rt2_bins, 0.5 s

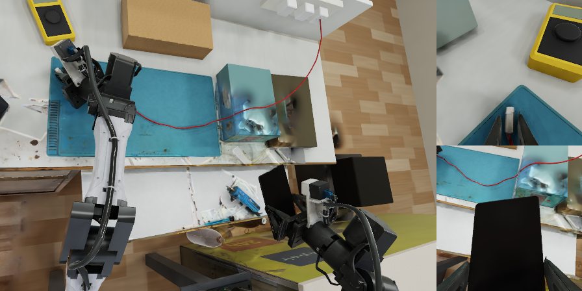R 262 -247 227, 63 13 -77, 21 -98 0, 78. L 611 196 14, 56 56 -61, 69 -72 -3, 16. Camera 298 209 782, 16 -47 -87, -9 -88 46

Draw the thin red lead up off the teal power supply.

0 187 201 100 127 126 114 153 119 121 157 129 128 116 159
